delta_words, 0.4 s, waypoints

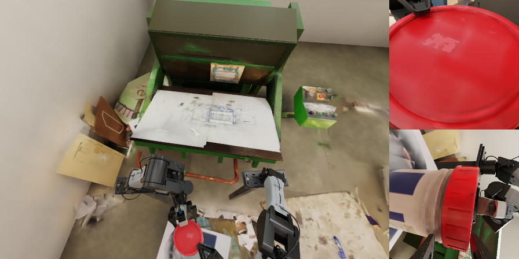R 16 795 -110, -67 44 59, -28 -89 35, 41. L -46 861 -37, 30 32 -90, -95 1 -31, 84. Camera 1021, -1 89 46, 100 1 0

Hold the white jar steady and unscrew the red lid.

R up 3 ccw 1 open 1 L right 0 tipaway 0 close 1
